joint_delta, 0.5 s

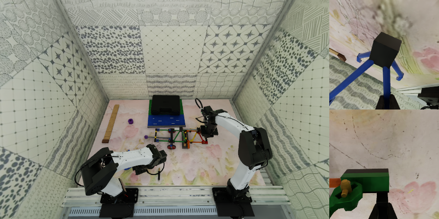R joints 15 103 76 -60 1 18, 326 -222 80, 2 -1 -100, -5 -100 0, 10. L joints -57 88 47 -77 -32 3, 148 245 85, 21 62 -75, -88 -22 -43, 7. Camera -99 53 877, 64 0 -77, -1 -100 -1

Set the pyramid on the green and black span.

R500500500500500500490 L714393714561729801493
